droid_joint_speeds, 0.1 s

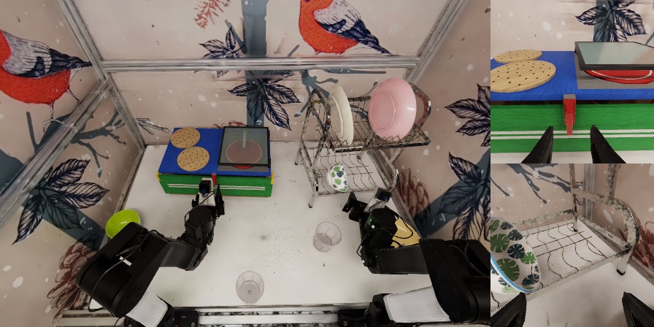R joints -2 86 11 62 18 8, 350 -365 111, 91 -33 -24, -36 -93 -7, 90. L joints -29 94 21 68 -25 -2, 381 177 154, 99 -6 -9, -6 -100 -1, 35. Camera -48 61 797, 64 0 -77, -1 -100 -1

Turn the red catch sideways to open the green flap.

[0.00, 0.00, 0.00, 0.00, 0.00, 0.00, 0.00, 0.01, -0.01, -0.03, 0.02, 0.01, 0.00, 0.60]
